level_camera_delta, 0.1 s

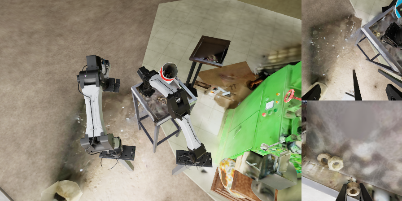R -37 949 585, -20 98 8, 75 21 -63, 18. L -213 687 478, 5 88 46, 100 -1 -9, 95. Camera 988, 1 87 50, 100 -1 0

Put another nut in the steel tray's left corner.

R487503540516473509496 L500500500
